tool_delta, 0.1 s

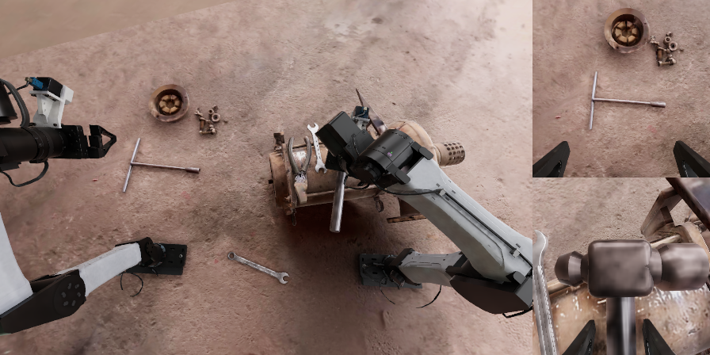R 192 557 202, 14 90 41, 97 -4 -23, 45. L -415 461 214, 2 88 48, 100 0 -5, 95. Camera 774, -2 97 25, 100 2 0

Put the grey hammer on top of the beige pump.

R503501495499500500501 L500500500
